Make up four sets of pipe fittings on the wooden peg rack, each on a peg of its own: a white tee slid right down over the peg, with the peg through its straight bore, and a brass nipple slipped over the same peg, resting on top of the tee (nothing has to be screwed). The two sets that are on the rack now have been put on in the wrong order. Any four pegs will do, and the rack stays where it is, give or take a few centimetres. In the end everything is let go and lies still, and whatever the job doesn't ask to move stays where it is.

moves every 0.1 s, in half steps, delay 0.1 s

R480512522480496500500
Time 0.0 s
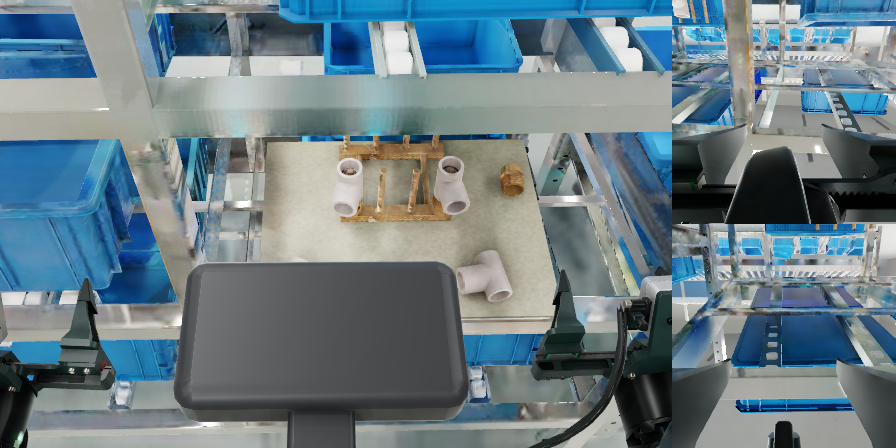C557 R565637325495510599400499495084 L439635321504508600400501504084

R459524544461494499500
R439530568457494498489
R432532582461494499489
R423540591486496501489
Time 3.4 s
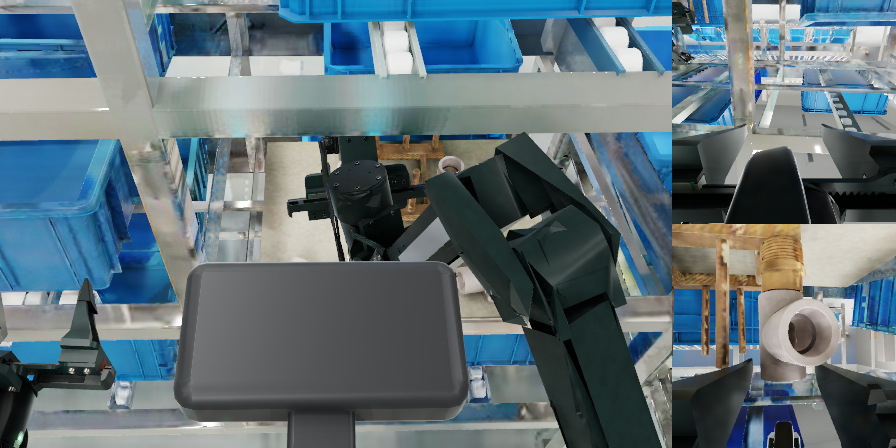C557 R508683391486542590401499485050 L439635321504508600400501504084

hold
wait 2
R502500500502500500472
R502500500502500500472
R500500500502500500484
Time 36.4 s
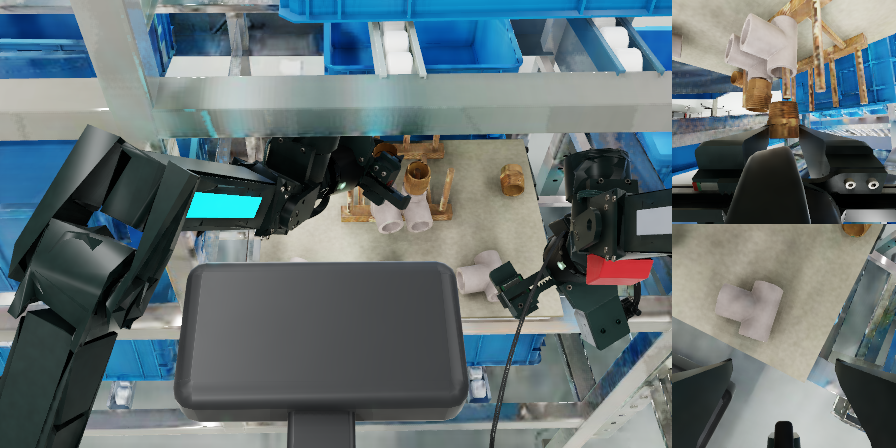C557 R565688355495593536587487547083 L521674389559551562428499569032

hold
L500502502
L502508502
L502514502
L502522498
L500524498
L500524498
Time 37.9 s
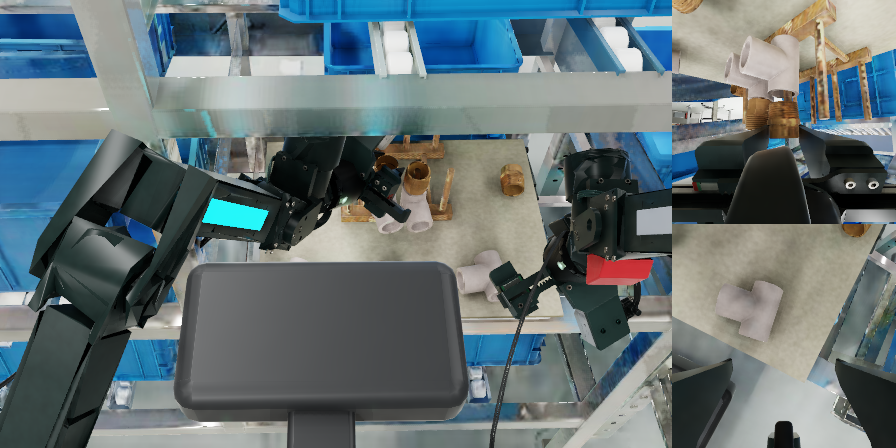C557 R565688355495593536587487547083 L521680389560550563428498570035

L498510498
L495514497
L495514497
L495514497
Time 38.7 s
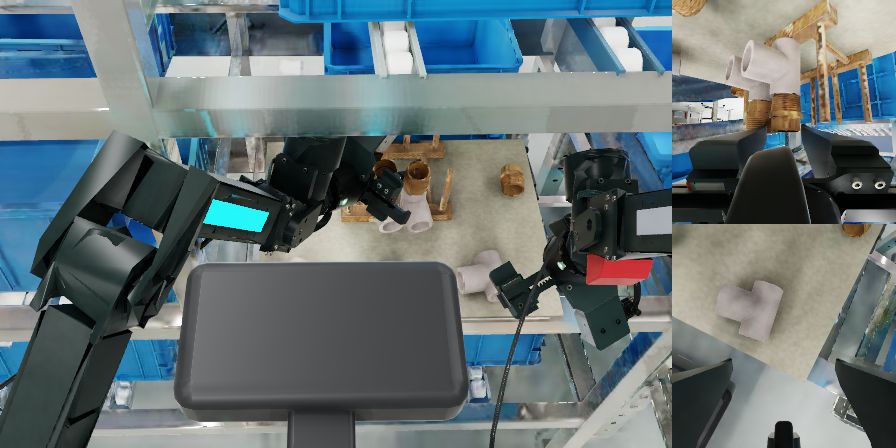C557 R565688355495593536587487547083 L521681389560551562428499570039

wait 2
L490490490
L480480479
L468454471504502501500
L459436465507504503500
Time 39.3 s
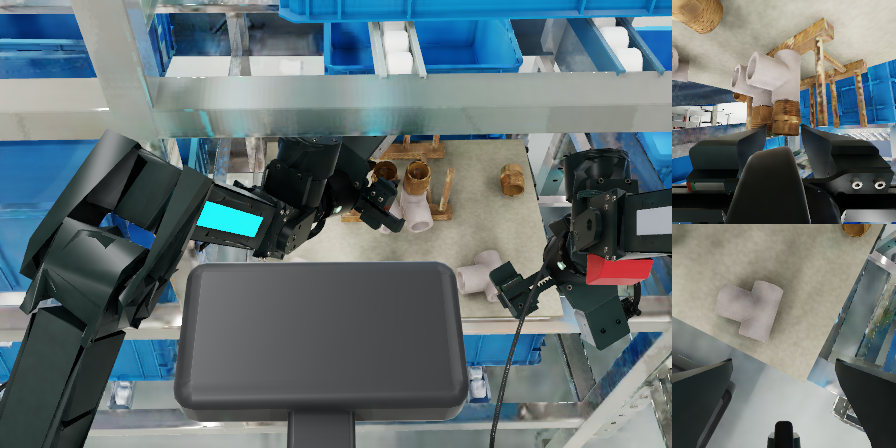C557 R565688355495593536587487547083 L517680384558553562428499569039

L463450466519518527500
L468474467530532549500
L472510469536548575508
L472526471540558586508
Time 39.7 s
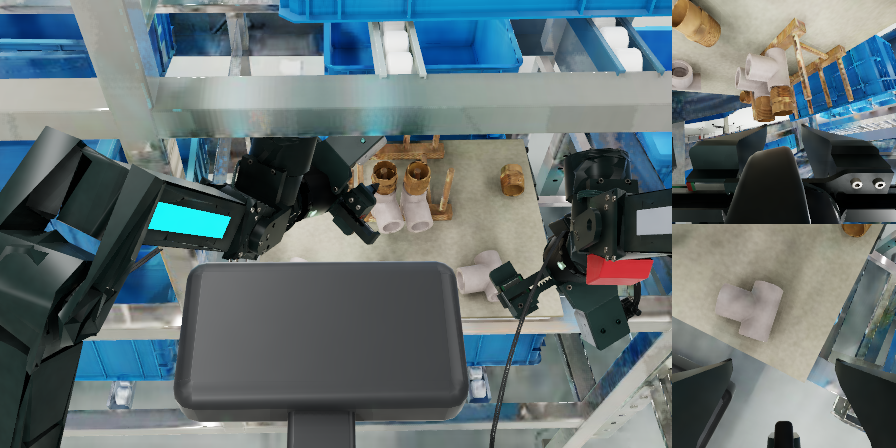C557 R565688355495593536587487547083 L510675379554559560444472578041

L475530472539568588511
L475526472536572587507
L475524472534576583510
L476522472529580580507
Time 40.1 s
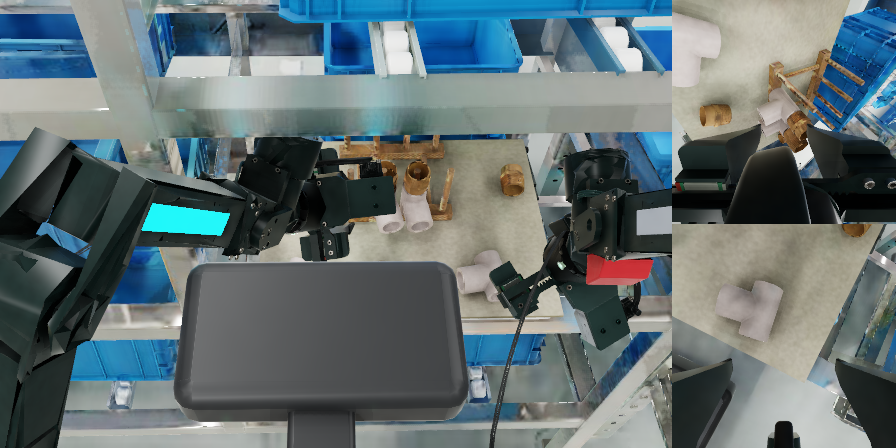C557 R565688355495593536587487547083 L505682373542573553505439579055

L476522472524584577509
L476524472522588573506
L476526470517592570510
L474530468513594569507
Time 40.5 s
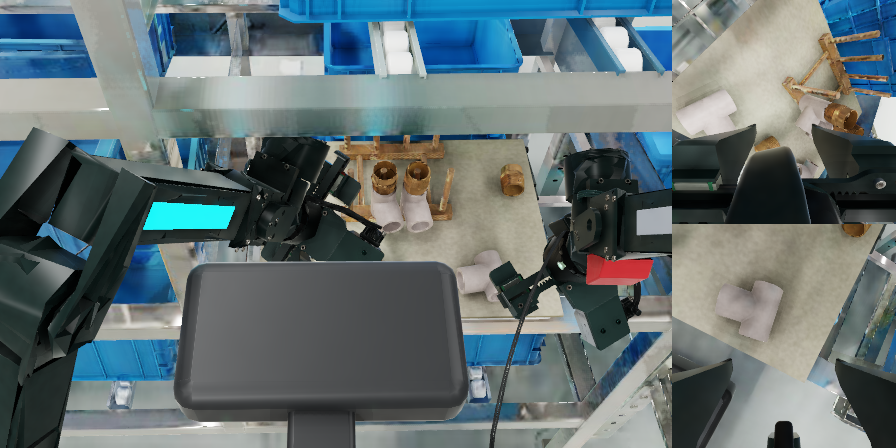C557 R565688355495593536587487547083 L500686369532584544568447551066

L473532466508598564510
L473532464503600560507
L473530466500598553509
L471530467497594549506
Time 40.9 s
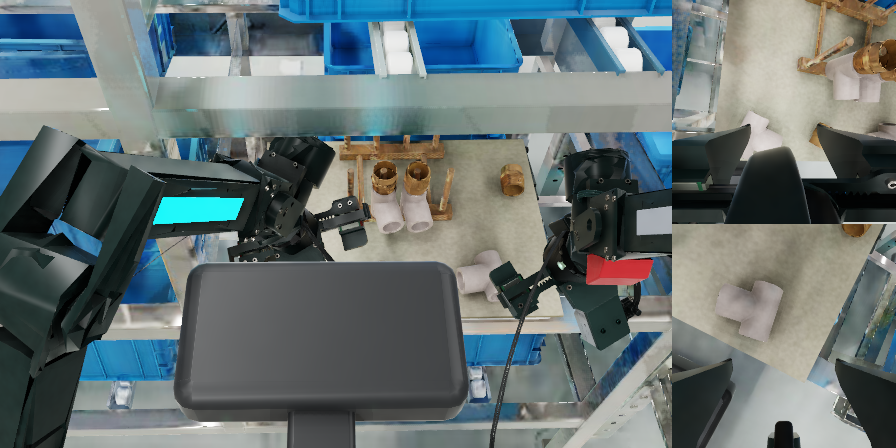C557 R565688355495593536587487547083 L496691364522592532598478498078

L479520475496566533506
L485512484495540519500
L492504491498518509500
L495500495497508505500
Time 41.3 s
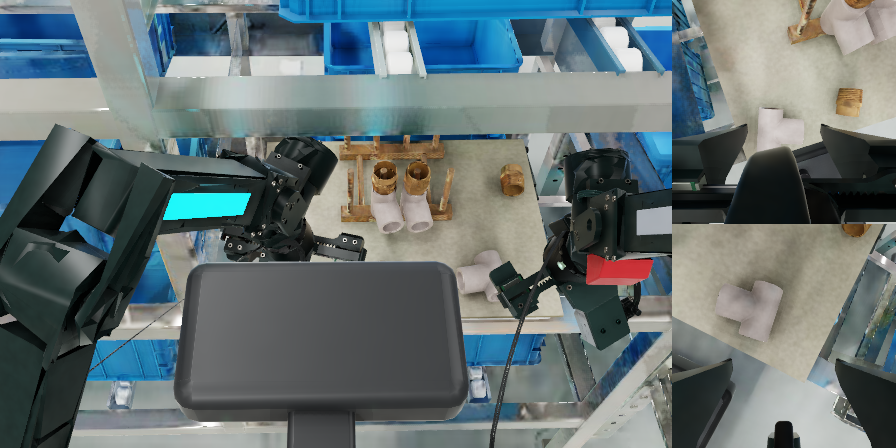C557 R565688355495593536587487547083 L494694362517595525594492468083

L495500495
L497500494
L497500494
L497500496
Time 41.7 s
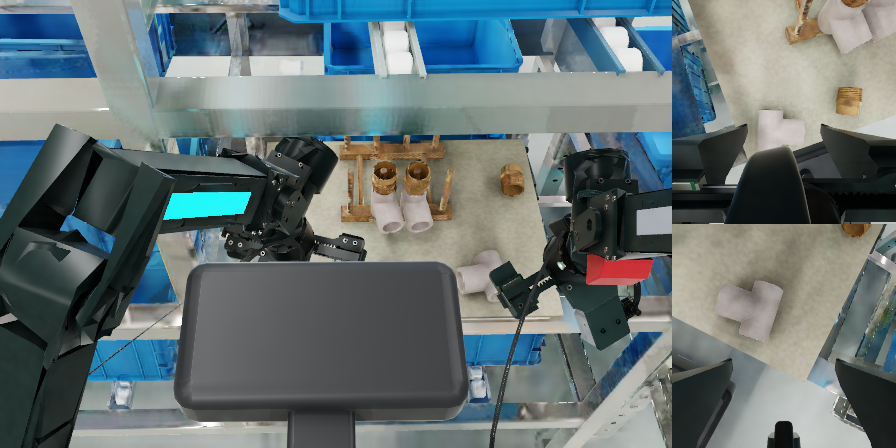C557 R565688355495593536587487547083 L494694362516595525594492468083

L497500496
hold
hold
hold
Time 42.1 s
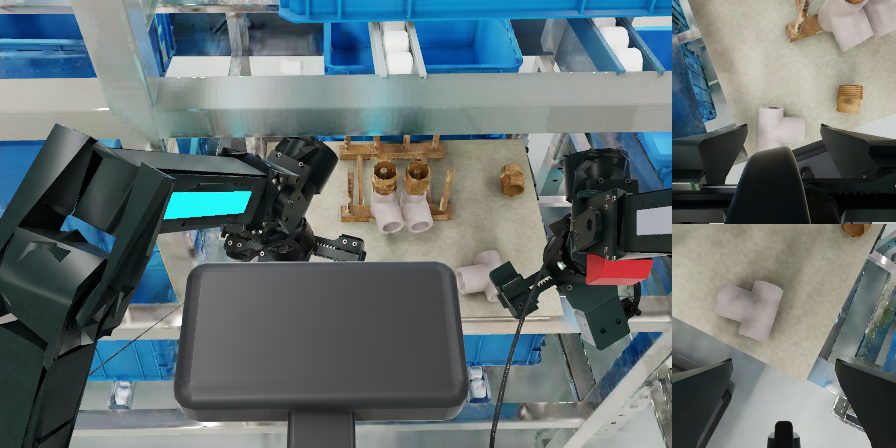C557 R565688355495593536587487547083 L494694362516596524594492467083

hold
L499516484
L500530469
L504544477
L509546496
L505536505
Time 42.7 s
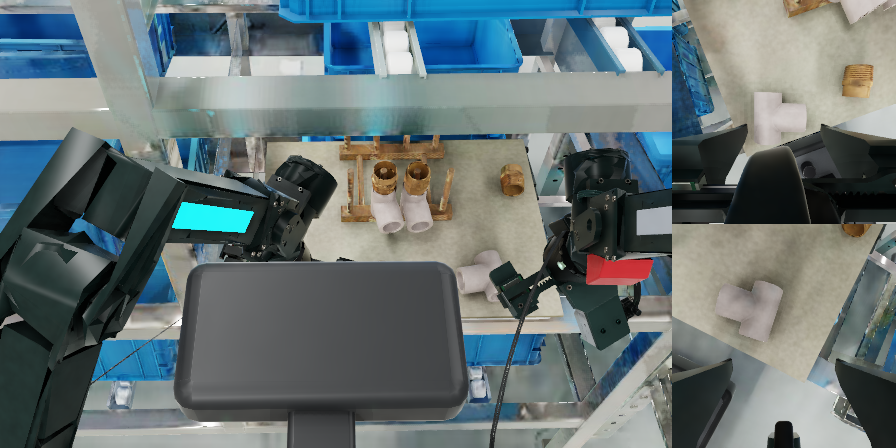C557 R565688355495593536587487547083 L493702357516596522594493467083

L502522502
L505506503
L504502501
hold
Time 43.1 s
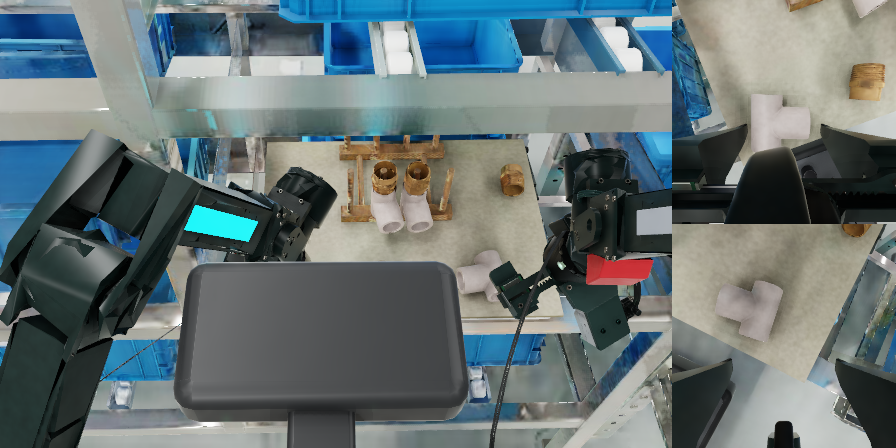C557 R565688355495593536587487547083 L493704357516596523594492467083

hold
hold
L502508502
L503512504
L501514504
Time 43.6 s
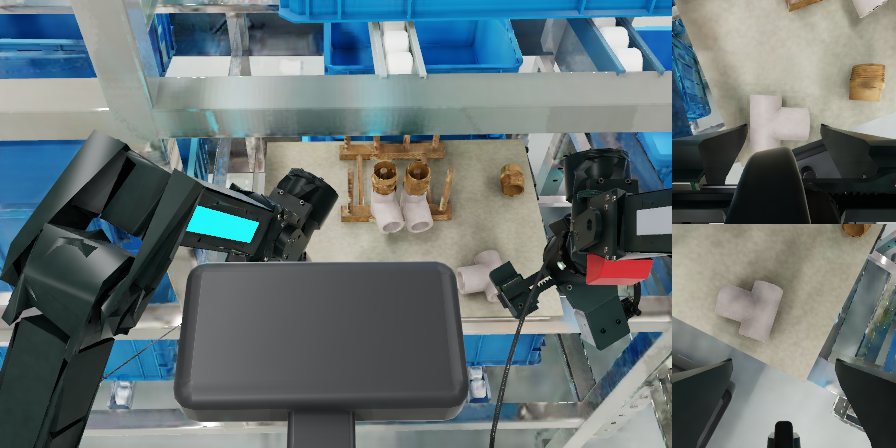C557 R565688355495593536587487547083 L493706357516596523594492467083

L503514506
L503514506
L501516504
L500520500
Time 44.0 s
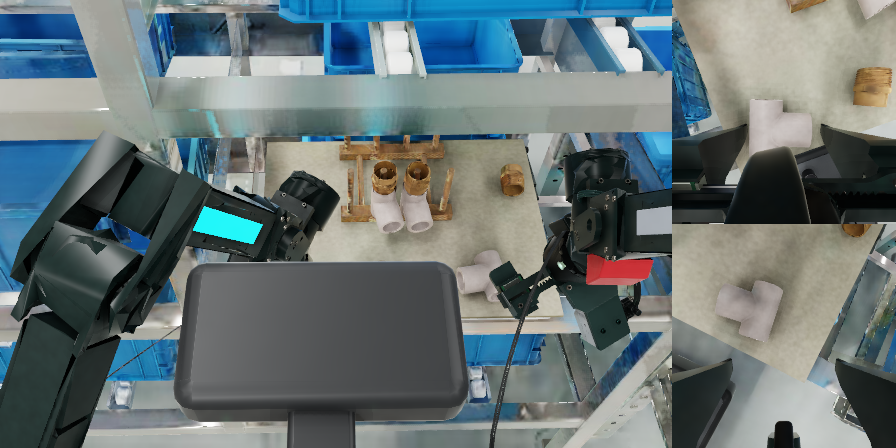C557 R565688355495593536587487547083 L494707359515596524594493467083

L500500500500500500500
L500500500
L500502498
L500502498
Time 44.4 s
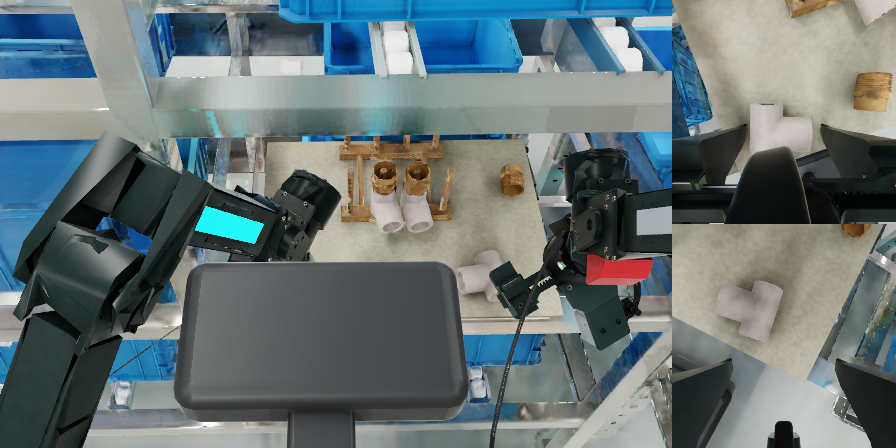C557 R565688355495593536587487547083 L494707360515596525594494467083

L499504496
L499504496
L499500496498500498490
L499496496496500499490
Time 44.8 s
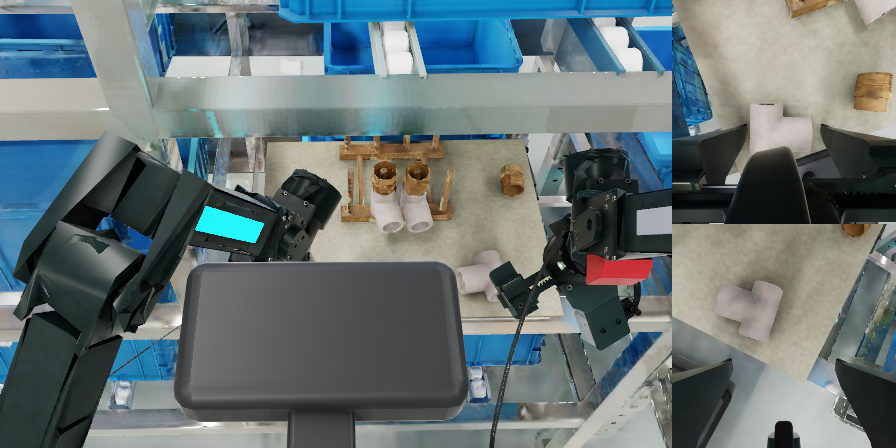C557 R565688355495593536587487547083 L494707360515596525594494467080

L499496496496500499470
L502498498498500498475
L500498500500500498486
L500496500500500498488
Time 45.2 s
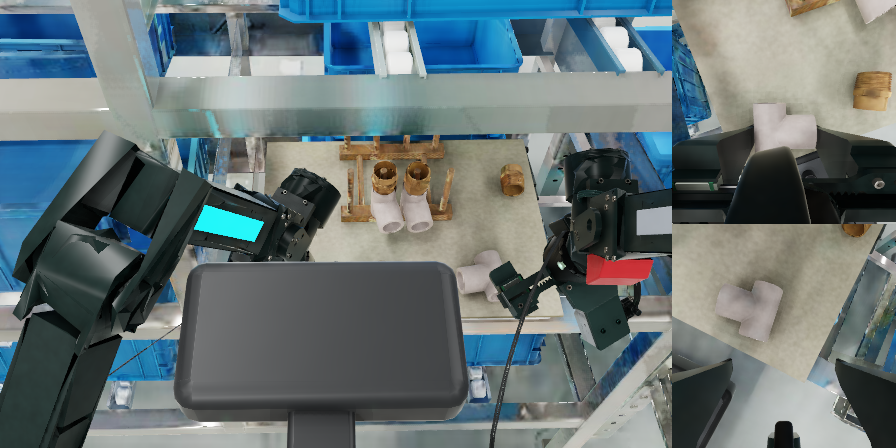C557 R565688355495593536587487547083 L494707359515596524594493467062

L500480500500500498488
L500462498500500498488
L513454518498480490490
L527456534496462480490
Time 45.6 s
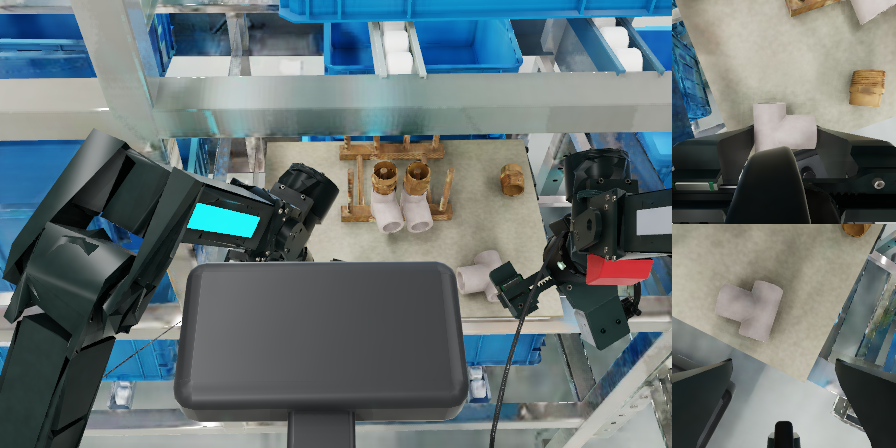C557 R565688355495593536587487547083 L494702359516596523595491470062

L531466545495434462490
L528478544497414452490
L519476539502402443490
L515468536507400438490
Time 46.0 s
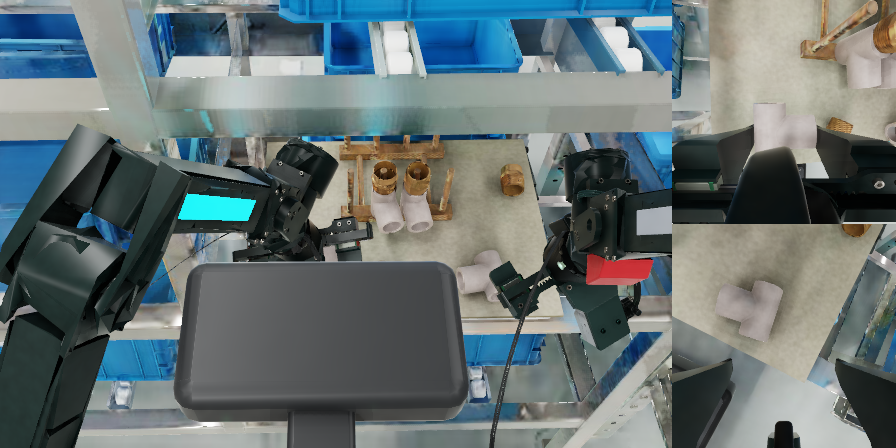C557 R565688355495593536587487547083 L498699366526591532593467517062

L515456538509402429490
L516450544512404424490
L514448544510410421490
L515446546509412419490
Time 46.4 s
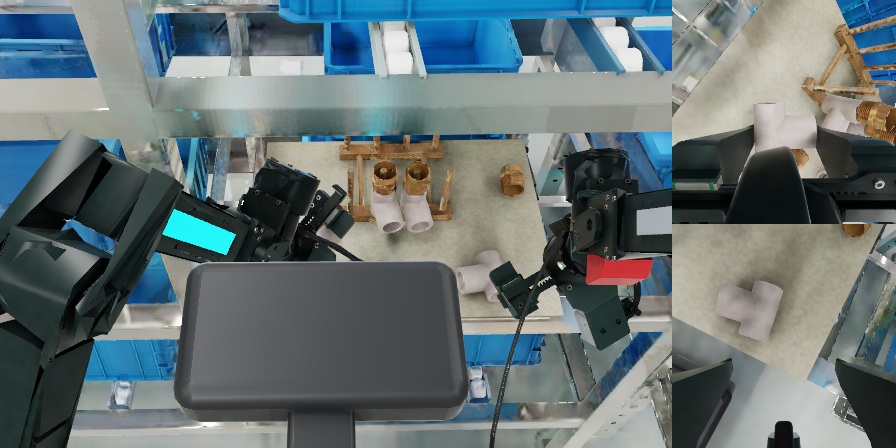C557 R565688355495593536587487547083 L499694370536576554548436559062

L517438548504420414490
L517432550499424409490
L515430550494432403490
L513430550490438400490
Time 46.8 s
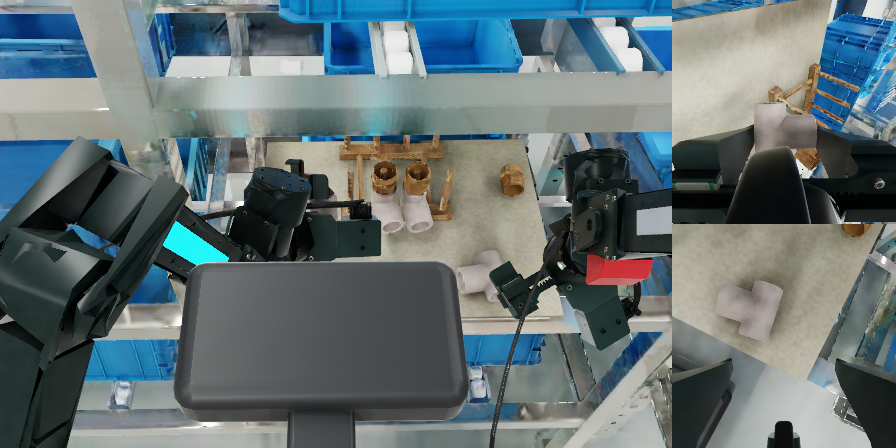C557 R565688355495593536587487547083 L501686376540557571480430568062

L511428551487444399490
L515426548487450395490
L517428548487456397490
L515432546485462399490
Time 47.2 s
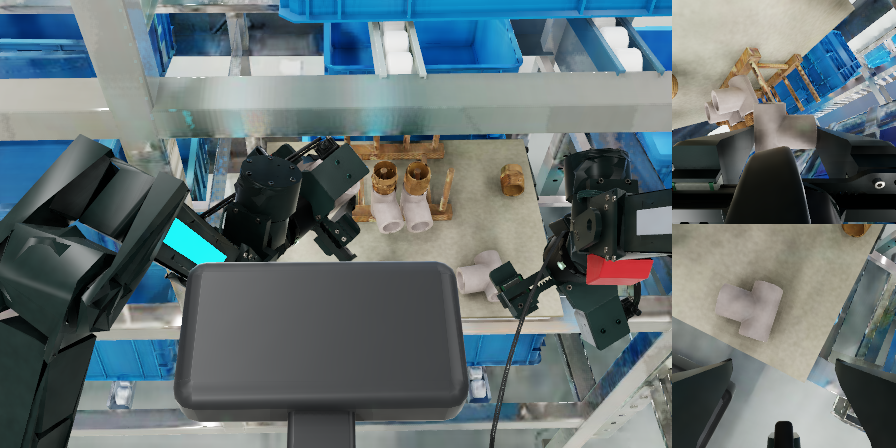C557 R565688355495593536587487547083 L504676384544540580425467557062

L514456542492474424490
L516478540496484448490
L513494526502494475490
L507492515504498491490
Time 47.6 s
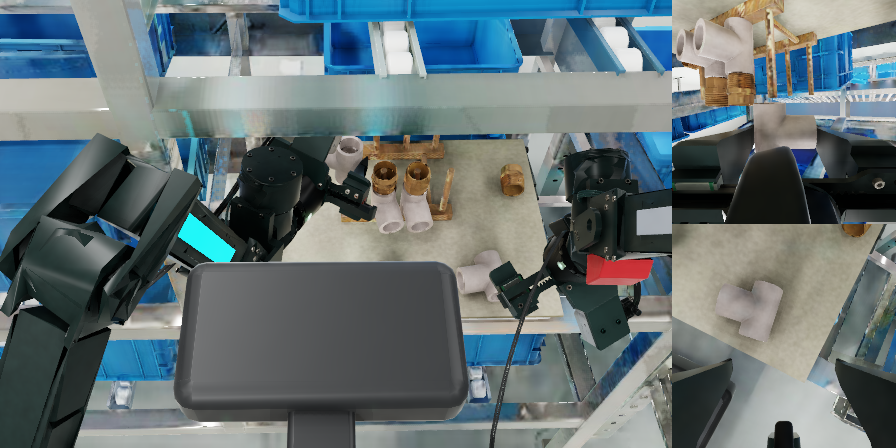C557 R565688355495593536587487547083 L506674390546531584412499548062

L504486509508500497490
L503484508508500497490
L503484506506500497490
L501482506506500497490
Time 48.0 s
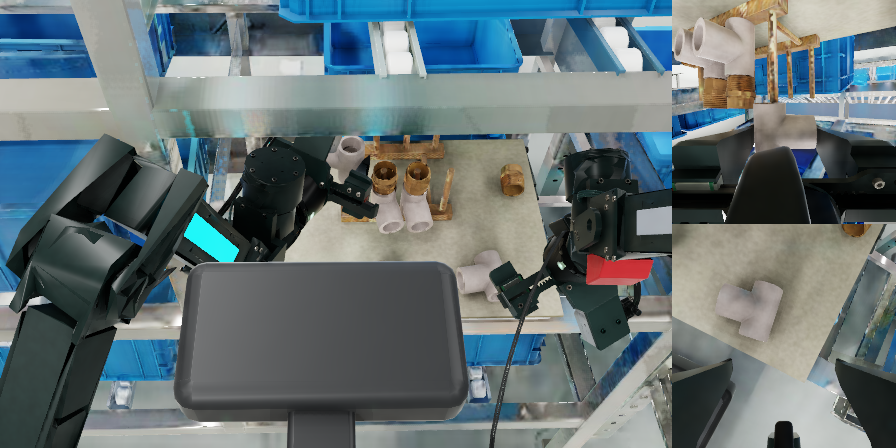C557 R565688355495593536587487547083 L507675391546530584413499549062

L501482506506500497490
L501482506508498497490
L501484506506498497490
L501488504
L500496502
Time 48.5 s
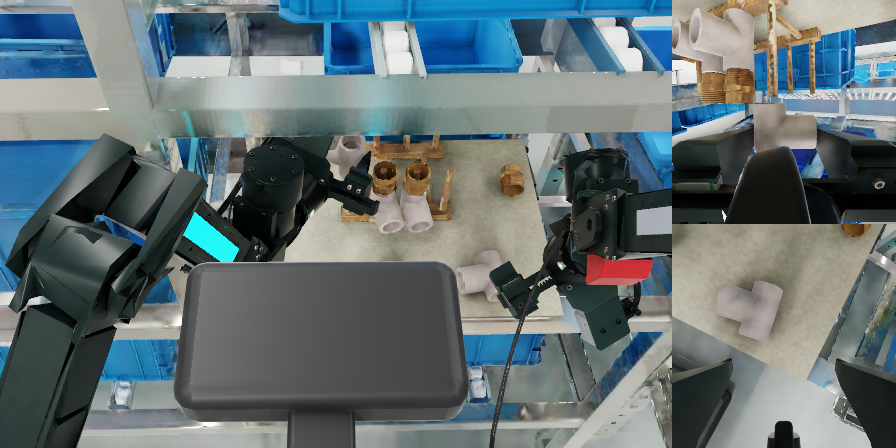C557 R565688355495593536587487547083 L507673391546528584413499549062

L502498500
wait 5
L498502502
L499508504502500500490
L499514504
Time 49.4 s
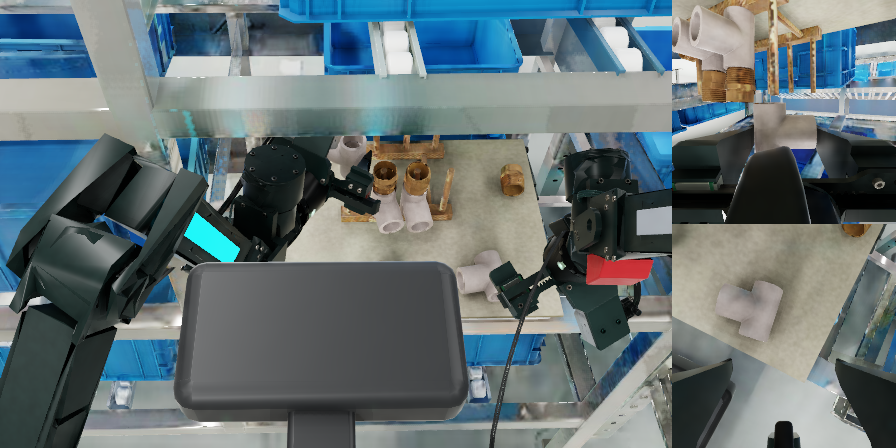C557 R565688355495593536587487547083 L507672392546527584413499548062

L498524502
L496526501
L496524501
L496522501
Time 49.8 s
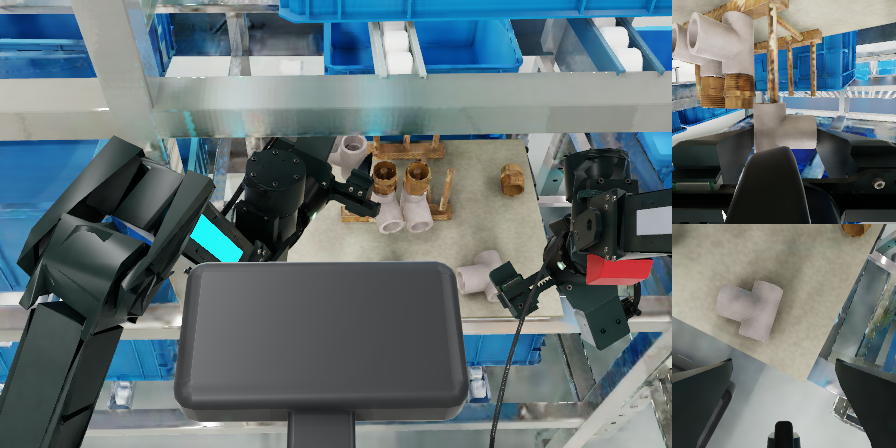C557 R565688355495593536587487547083 L507675392547526584413499548062

L498524500
L498524500
L496524499
L496516499
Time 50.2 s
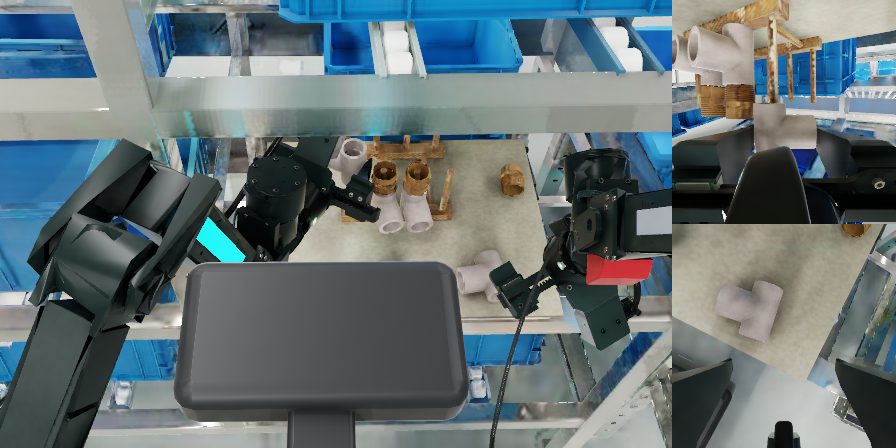C557 R565688355495593536587487547083 L507678392547526584413499548062

L498510500
L498508500
L496510499
L496512499
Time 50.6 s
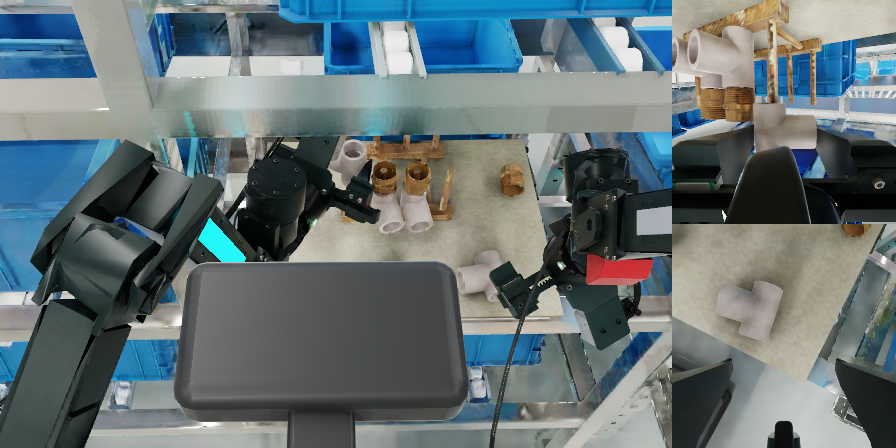C557 R565688355495593536587487547083 L508678392547526585413499548062

L496510499
L498510498
L498506498
L500504498
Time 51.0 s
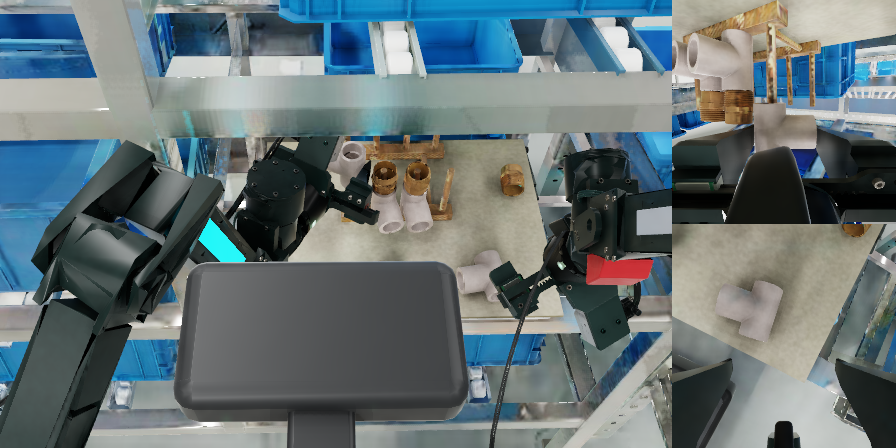C557 R565688355495593536587487547083 L507679392546527585412499548062

hold
L500528500
L502556502
L502578502
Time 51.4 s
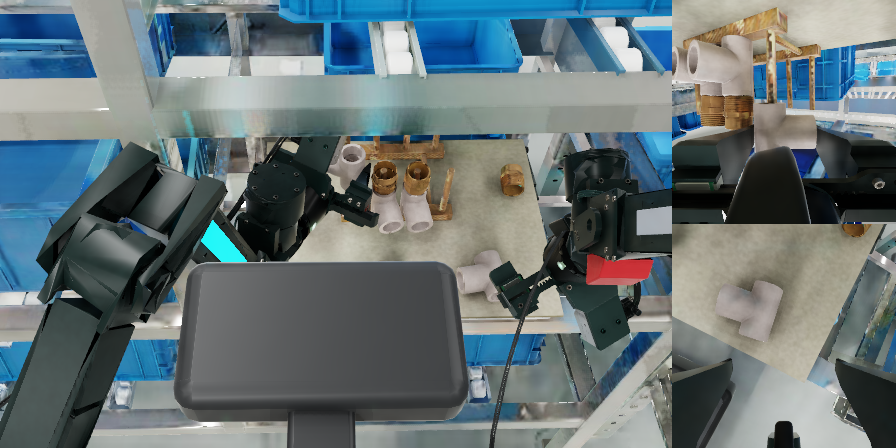C557 R565688355495593536587487547083 L507685392546527584412499548062

L504580501
L507556503
L506536501
L507510503504502499514
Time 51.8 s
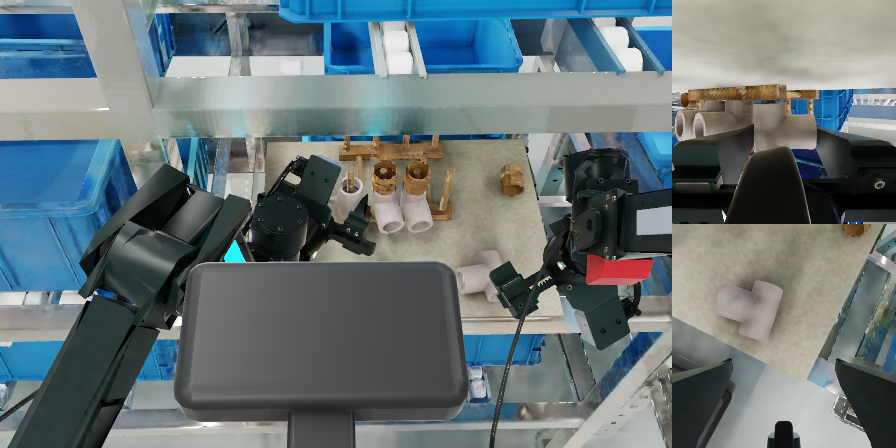C557 R565688355495593536587487547083 L507697392546528584412499548062

L504504499502502500507
L502504498
hold
hold
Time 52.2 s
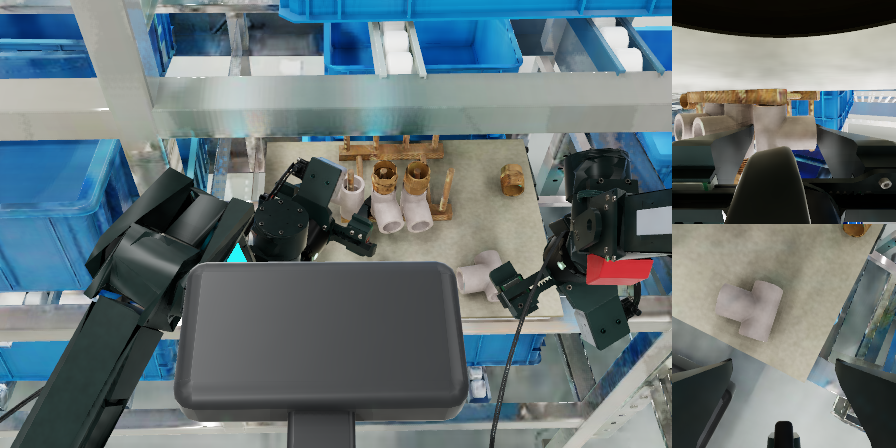C557 R565688355495593536587487547083 L507698392546527584413499548069

hold
L494496487
L487488474
L477468453498500500500
L471446440
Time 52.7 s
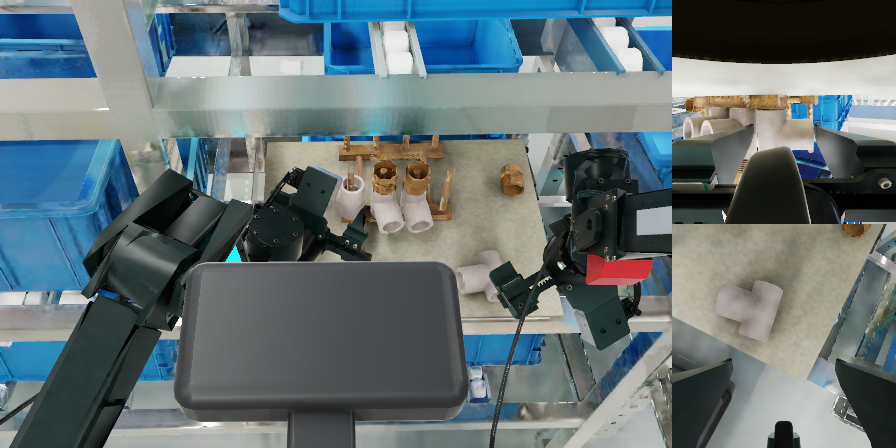C557 R565688355495593536587487547083 L504698387546530584413499548069

L477436421489502506500
L487436407474506513500
L499436394461508519500
L501450384452508525500
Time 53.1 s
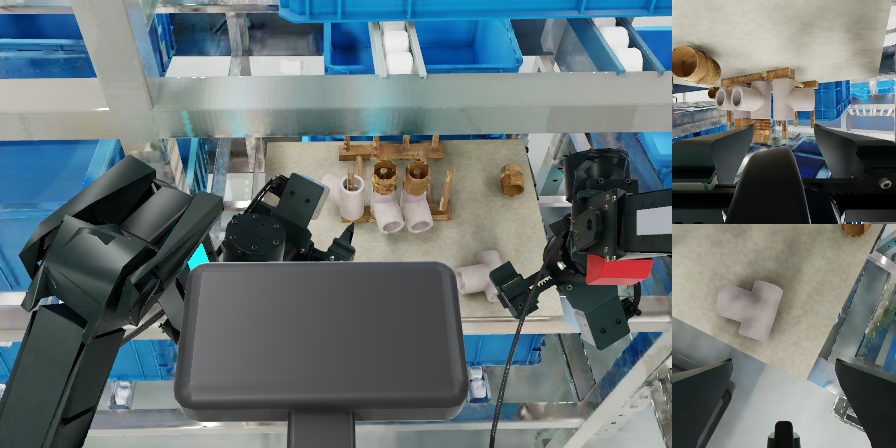C557 R565688355495593536587487547083 L501684370547543578414499552069

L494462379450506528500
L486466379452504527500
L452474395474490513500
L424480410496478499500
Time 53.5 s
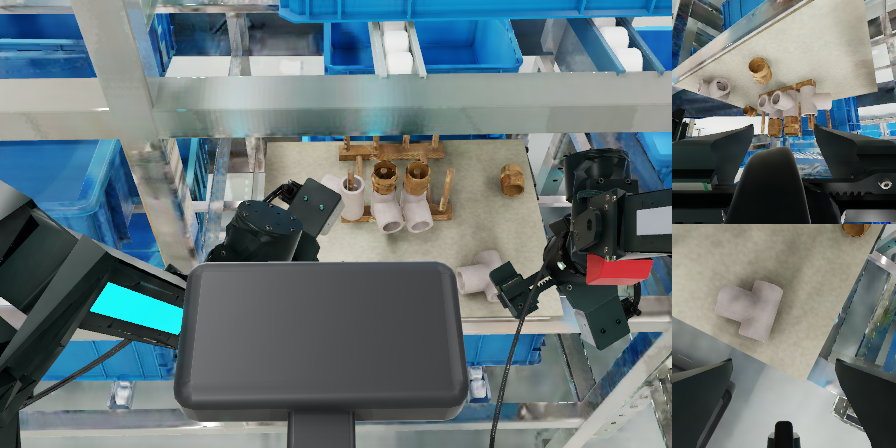C557 R565688355495593536587487547083 L499675348541566563416501554069

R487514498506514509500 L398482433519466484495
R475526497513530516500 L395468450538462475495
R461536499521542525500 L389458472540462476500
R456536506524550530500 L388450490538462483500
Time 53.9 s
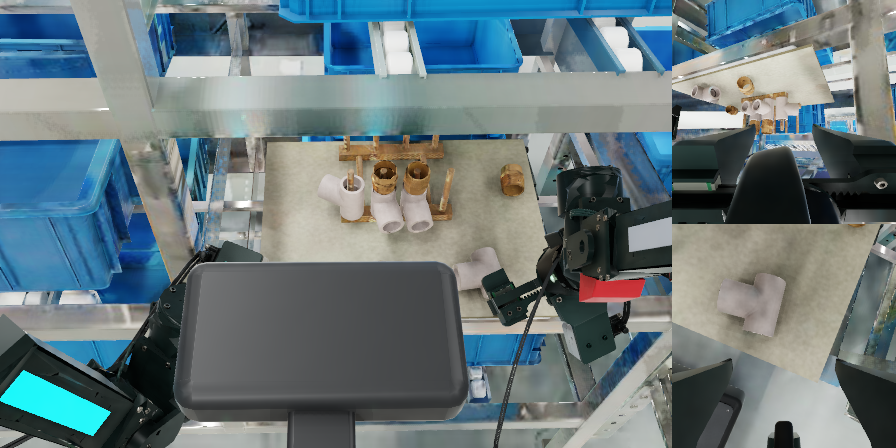C557 R561692353494591542594491533083 L478674335531554578407502536064

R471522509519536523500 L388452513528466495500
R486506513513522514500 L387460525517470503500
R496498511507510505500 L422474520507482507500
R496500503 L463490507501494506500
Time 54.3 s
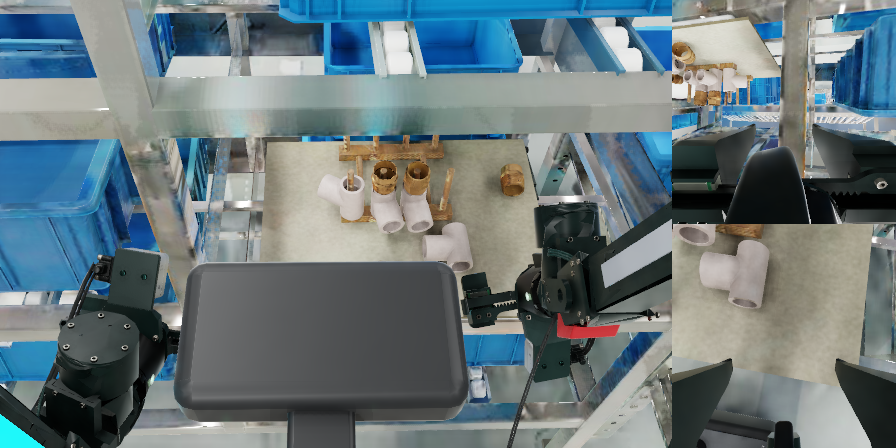C557 R557695354492586550599499517083 L457667339513543589401500515064

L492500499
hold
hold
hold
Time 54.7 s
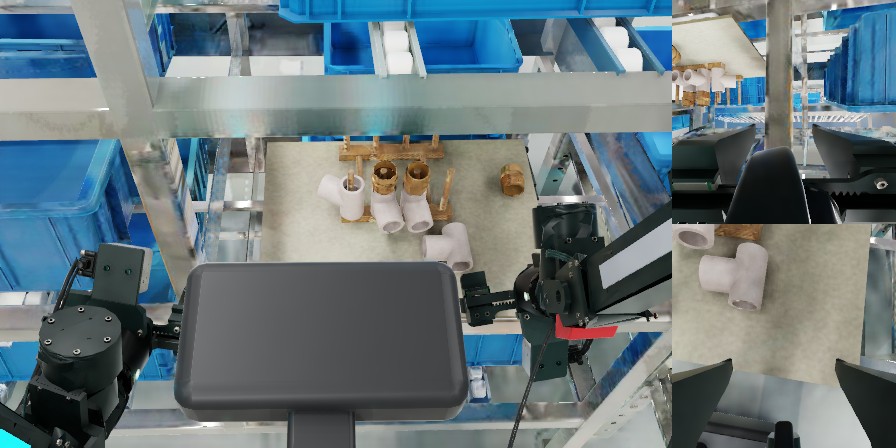C557 R557695354493586550599499516083 L456667339513544589401498515064

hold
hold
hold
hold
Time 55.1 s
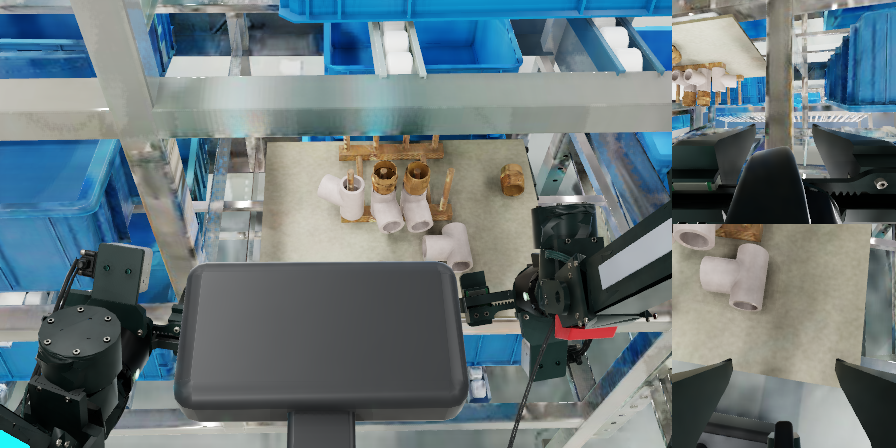C557 R557695354492586550599499516083 L456667339513544589401498515064

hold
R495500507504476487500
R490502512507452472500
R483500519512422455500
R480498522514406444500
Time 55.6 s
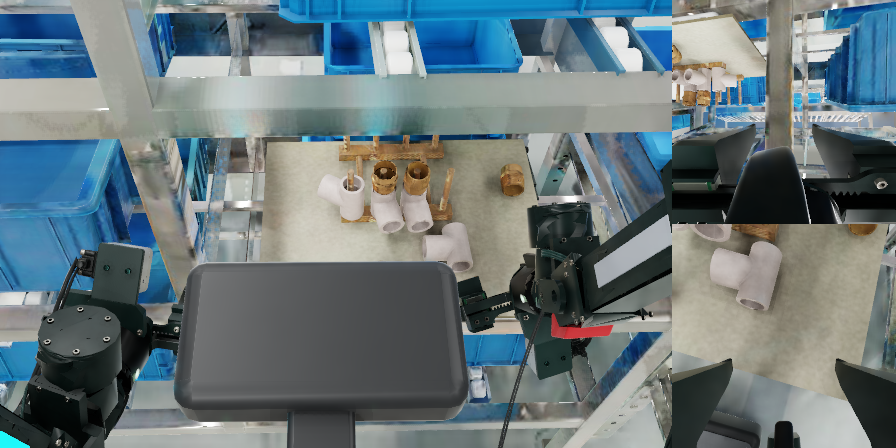C557 R556696355492586551594489534083 L456667339513544589401498515064

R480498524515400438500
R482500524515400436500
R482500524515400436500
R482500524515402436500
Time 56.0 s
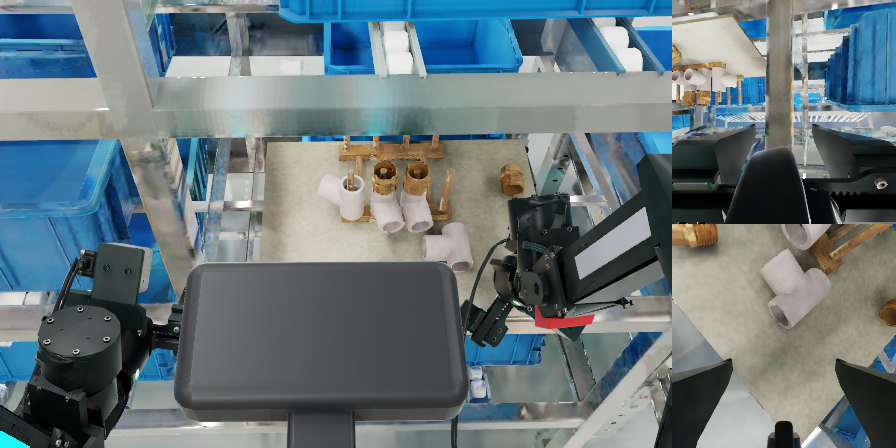C557 R551696359490584553541455579083 L456667339513544589401498515064

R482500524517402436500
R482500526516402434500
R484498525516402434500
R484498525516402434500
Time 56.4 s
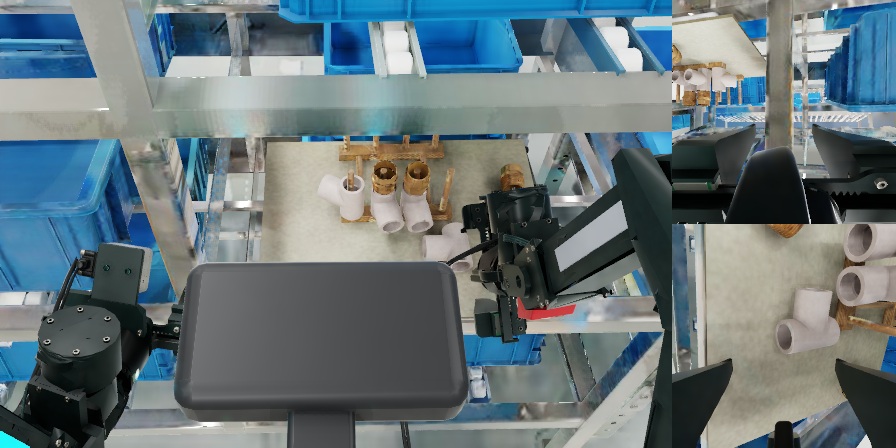C557 R547697362489583554472445579083 L456667339513544589401498515064

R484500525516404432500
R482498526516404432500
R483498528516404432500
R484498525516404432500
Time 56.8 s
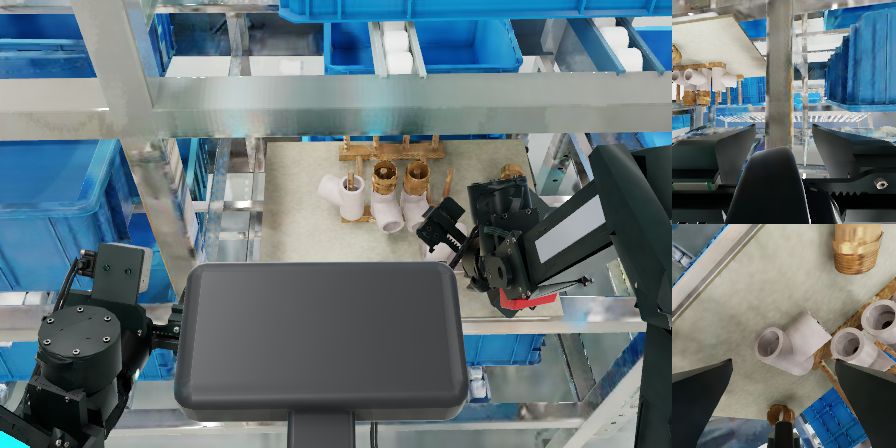C557 R543697366489583555416462539083 L456667339513544589401498515064

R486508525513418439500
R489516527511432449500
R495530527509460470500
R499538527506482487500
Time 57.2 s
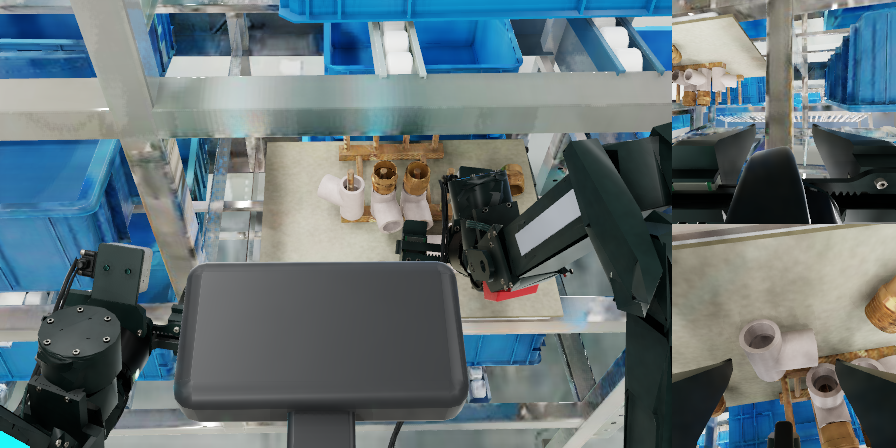C557 R541700369490583554401488501083 L456667339513544589401498515064

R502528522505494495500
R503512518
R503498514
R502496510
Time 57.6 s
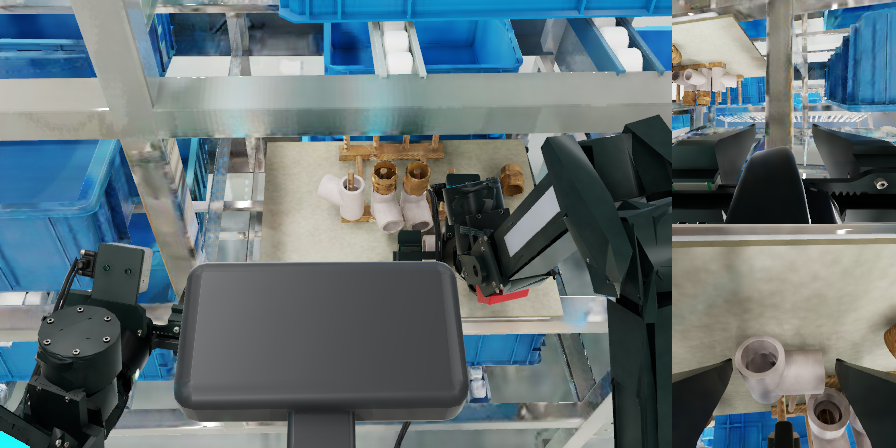C557 R541706371490583555400491496083 L456667339513544589401498515064

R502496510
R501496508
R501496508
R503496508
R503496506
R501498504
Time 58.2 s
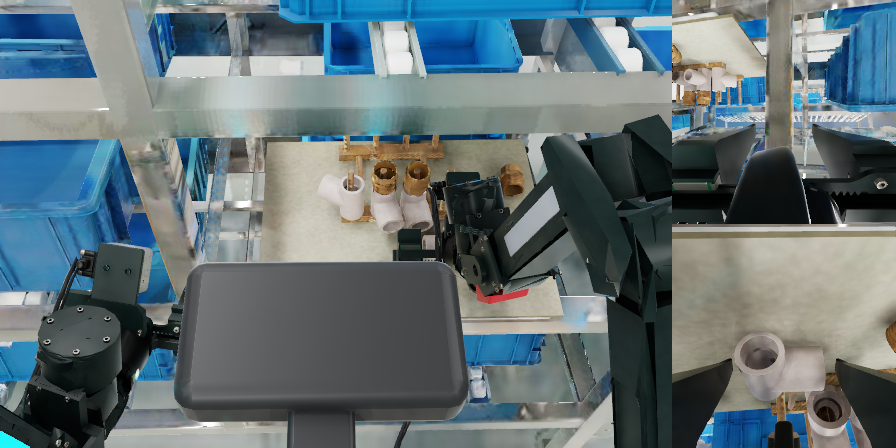C557 R541705372490583556400492495083 L456667339513544589401498515064

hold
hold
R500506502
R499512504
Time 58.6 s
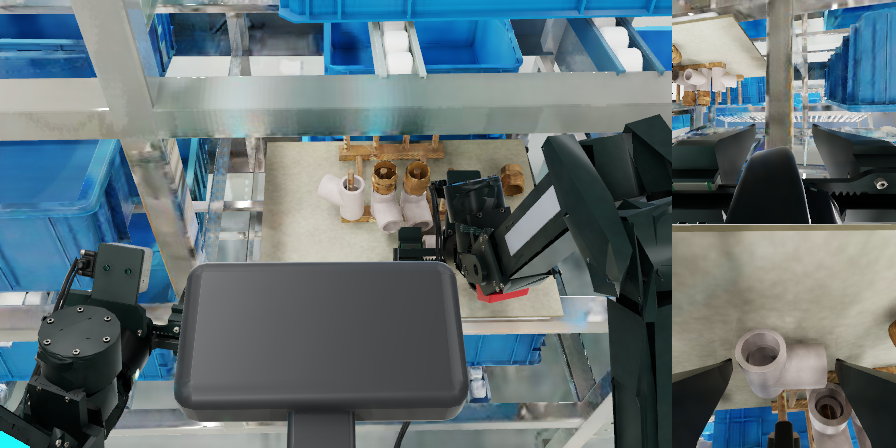C557 R541705373490582556400492495083 L456667339513544589401498515064

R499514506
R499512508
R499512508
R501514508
